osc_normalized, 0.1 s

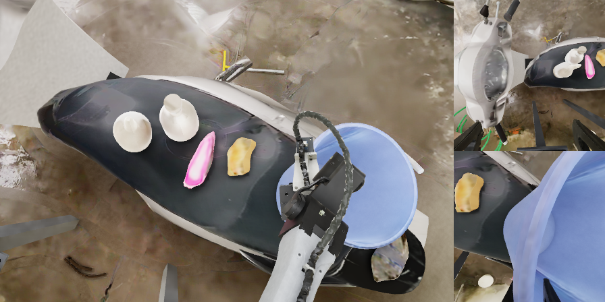R 406 -337 1069, 28 -20 -94, 46 -83 32, 26. L 275 271 1321, 48 -1 -87, -3 -100 -1, 93. Camera 280 -104 1853, 16 -6 -99, 44 -89 13

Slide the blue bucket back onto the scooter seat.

[-0.011, 0.022, -0.022, -0.011, -0.002, -0.003, 0.46, 0.000, 0.000, 0.000, 0.000, 0.000, 0.000, -1.00]
